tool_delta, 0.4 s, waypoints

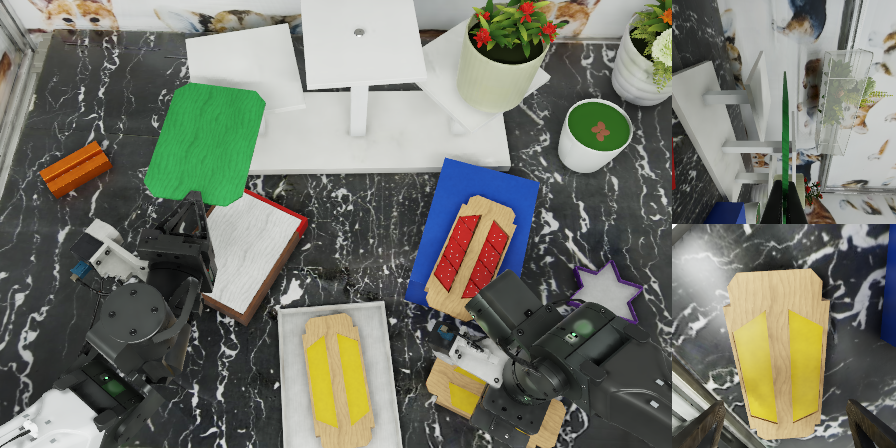R 203 782 154, -2 100 5, 49 -3 87, 90. L -168 625 336, 10 4 99, 4 -100 4, 3. Camera 836, -1 90 44, 100 1 0

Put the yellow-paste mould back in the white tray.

R504495538503495493501 L500500500500500500497
